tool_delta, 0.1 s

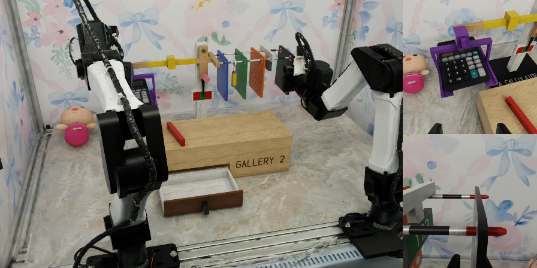R 282 450 1245, -23 -13 96, 97 -1 23, 17. L -209 374 956, 4 45 89, 100 0 -4, 44. Camera 701, 0 49 87, 100 0 0

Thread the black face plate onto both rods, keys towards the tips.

R498491500498500501486 L500500500500500500501
